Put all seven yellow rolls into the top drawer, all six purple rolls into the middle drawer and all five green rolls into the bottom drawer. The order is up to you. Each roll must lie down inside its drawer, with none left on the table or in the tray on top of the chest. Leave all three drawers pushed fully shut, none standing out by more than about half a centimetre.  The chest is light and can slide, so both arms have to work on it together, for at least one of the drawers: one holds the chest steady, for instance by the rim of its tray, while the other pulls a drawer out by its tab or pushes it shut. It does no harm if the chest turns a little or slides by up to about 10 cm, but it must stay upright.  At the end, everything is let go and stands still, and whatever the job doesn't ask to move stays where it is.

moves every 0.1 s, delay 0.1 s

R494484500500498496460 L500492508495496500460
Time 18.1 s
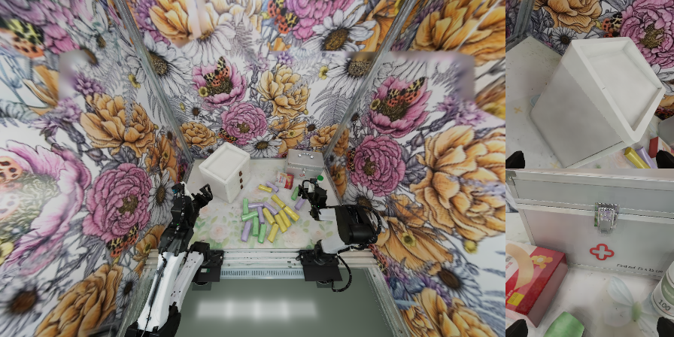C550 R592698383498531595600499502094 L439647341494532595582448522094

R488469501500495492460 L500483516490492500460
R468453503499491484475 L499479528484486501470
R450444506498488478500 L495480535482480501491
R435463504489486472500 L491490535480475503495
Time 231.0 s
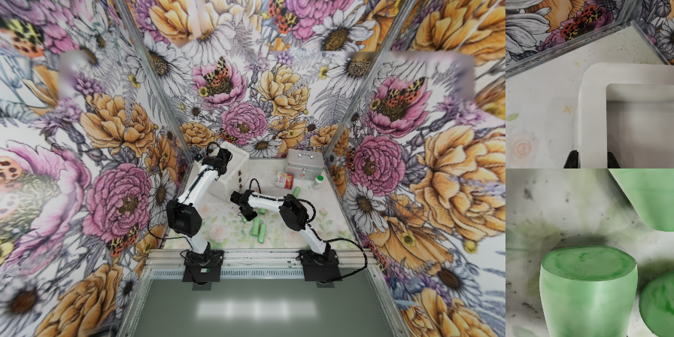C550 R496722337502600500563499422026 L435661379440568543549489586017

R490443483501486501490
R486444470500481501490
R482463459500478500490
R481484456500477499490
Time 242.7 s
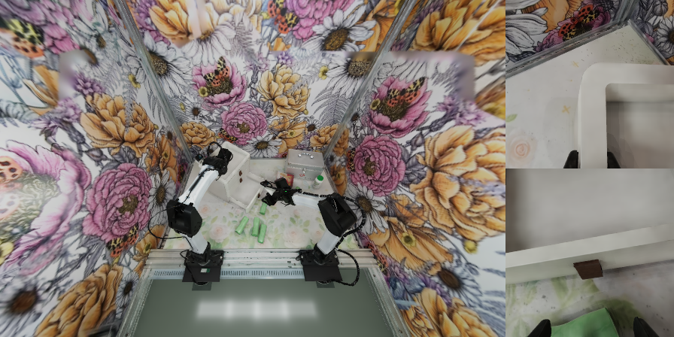C550 R523708366440574532563519575061 L436661380441568543550489586018

R517482478469547482500
R511485472471550479500
R508487471473553477500
R502502475478553476500
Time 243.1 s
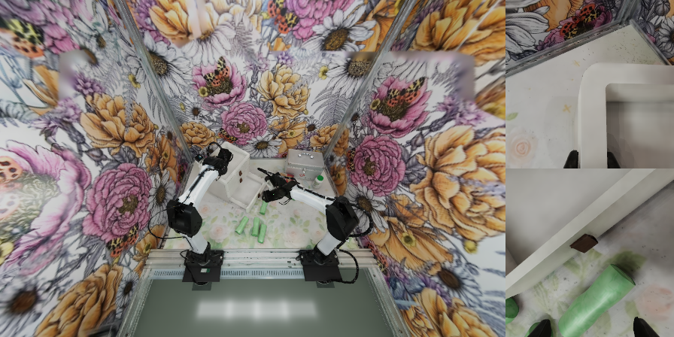C550 R524698360462589527590528534061 L436661379440568543549489586017

R499519479481552474500
R505531486487545475500
R508531494493537478500
R511520500499524484500
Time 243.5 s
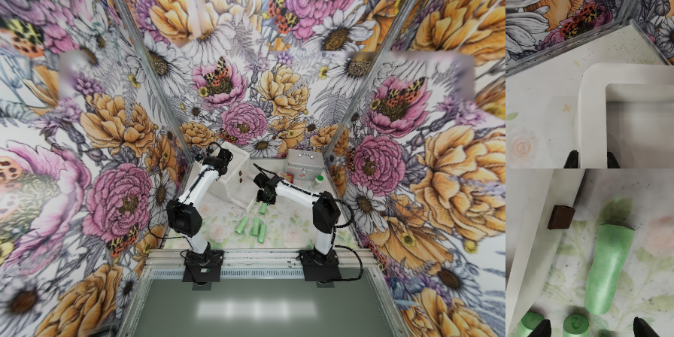C550 R520700354488598517598514489061 L436661379440568543549489586017

R507509504503513489500
R503503506505504492500
R499502507505500494500
R498503507505498494500
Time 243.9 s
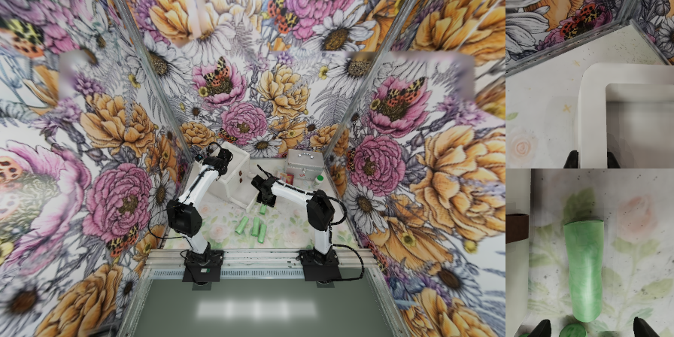C550 R523704352501599513594504466061 L436661379440568543549489586017

R497503506505497494500
R498504505504496495500
R500503504503497496500
R501502504502498498500
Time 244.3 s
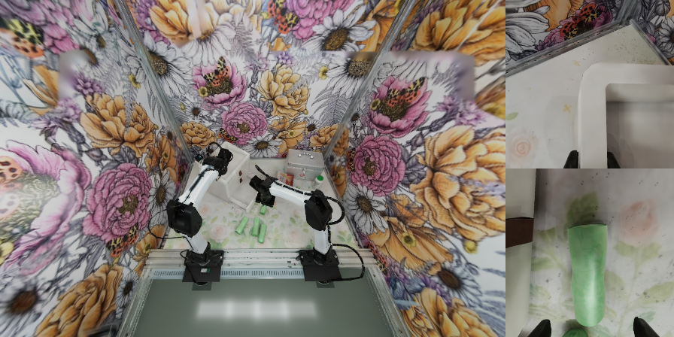C550 R522705353503599515594502467061 L436661379440568543549489586017

R501500503
hold
hold
hold
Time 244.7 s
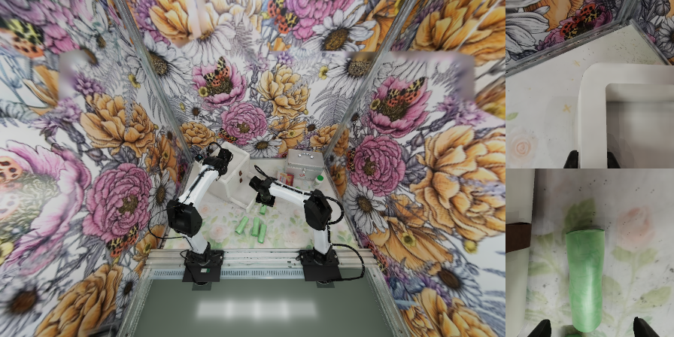C550 R523705354506598517595500468061 L436661379440568543549489586017

hold
R498515504500499501490
R497531507500499501490
R498544507499499500494
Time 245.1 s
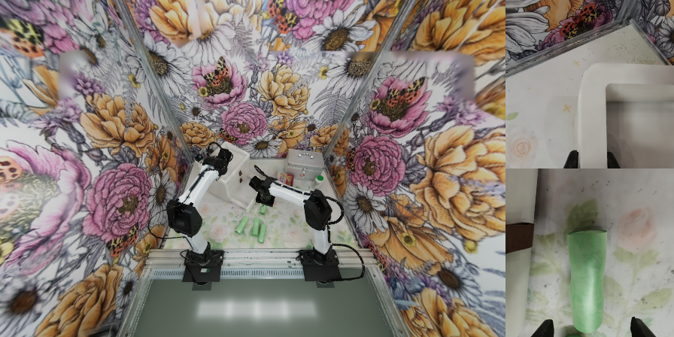C550 R522706355505598518595501469054 L436661379440568543549489586017

R500552506
R500542504
R499531504
R499521504
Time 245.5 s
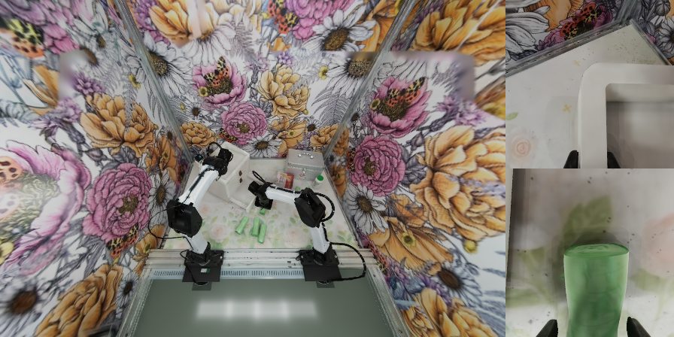C550 R521720355506598517596499471051 L436661379440568543549489586017

R500517503
R503514501
R505511499
R505509498
